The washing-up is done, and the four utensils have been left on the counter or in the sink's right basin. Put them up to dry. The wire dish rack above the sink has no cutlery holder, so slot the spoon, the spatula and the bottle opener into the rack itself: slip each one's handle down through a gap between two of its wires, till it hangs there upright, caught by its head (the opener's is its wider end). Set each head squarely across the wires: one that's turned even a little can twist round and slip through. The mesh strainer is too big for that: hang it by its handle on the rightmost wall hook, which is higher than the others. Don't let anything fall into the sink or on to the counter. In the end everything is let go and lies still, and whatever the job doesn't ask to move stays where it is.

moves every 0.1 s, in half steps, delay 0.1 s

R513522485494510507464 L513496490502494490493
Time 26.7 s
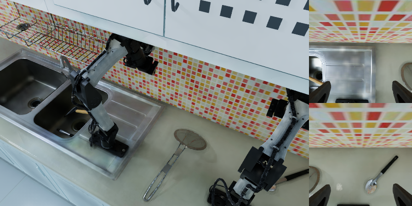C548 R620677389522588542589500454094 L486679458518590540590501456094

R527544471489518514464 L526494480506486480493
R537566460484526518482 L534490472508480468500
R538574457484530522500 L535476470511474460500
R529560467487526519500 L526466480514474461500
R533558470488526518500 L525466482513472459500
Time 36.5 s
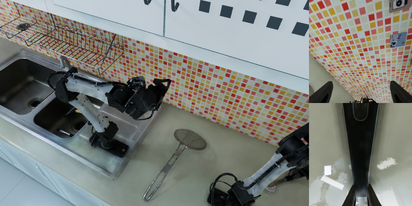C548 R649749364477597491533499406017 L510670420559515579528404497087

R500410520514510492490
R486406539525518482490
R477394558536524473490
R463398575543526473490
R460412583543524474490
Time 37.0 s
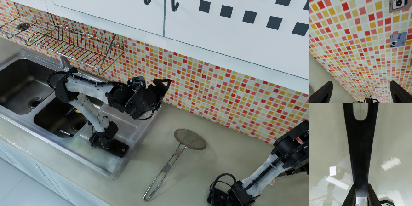C548 R645738367479598498526503404017 L510670420559515579528404497087

R465428585542524477490
R466436587542524477490
R466436587543522479490
R465434590545522478490
R482442573539518481490
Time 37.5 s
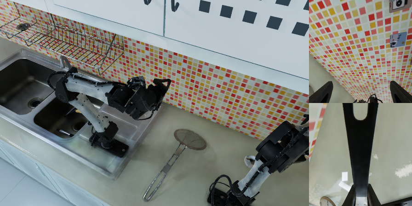C548 R632730379486598514516516403017 L510670420559515579528404497087

R477442573540518482490
R474440575542518482490
R459436581545516483490
R473436573543512483490
R476434574546514484490
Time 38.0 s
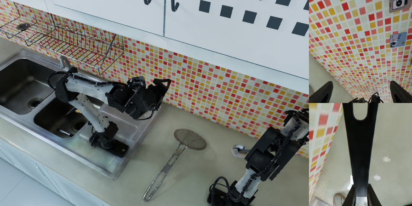C548 R621726387491596525510526404017 L510670420559515579528404497087

R472434576548516485490
R456430583552516484490
R471430574548512485490
R474424575551514486490
R473422577553516487490
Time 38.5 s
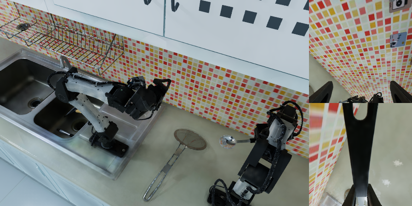C548 R610722395496593538505538408017 L510670420559515579528404497087

R456416585558514488490
R475418572553514486490
R482412573557518486490
R480410574559520485490
R468404577562518486490
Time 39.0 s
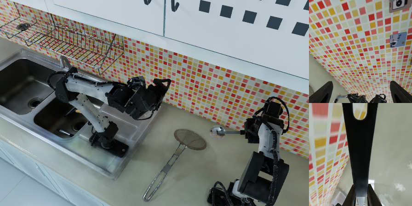C548 R599718402498586551500551414017 L510670420559515579528404497087

R463394580567518488490
R465388581572522490490
R469388575571522493490
R467380574575524496490
R462372573578524499490
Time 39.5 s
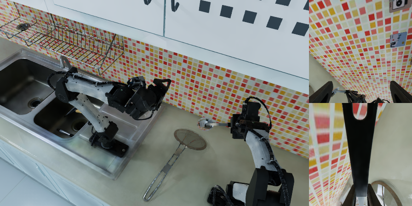C548 R586714410503575566499566425017 L510670420559515579528404497087

R468374566576522499490
R464366562578524503490
R462358558581526506490
R475364548573522507490
R488370542568520510490
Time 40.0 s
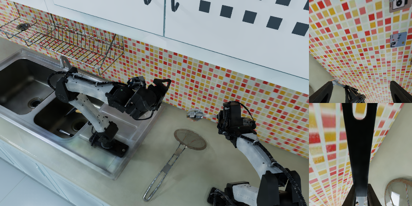C548 R573709416508559580497581441017 L510670420559515579528404497087

R480362539572522514490
R454354540577522516490
R431350537581520521490
R435350537581522526490
R453354527576526530490
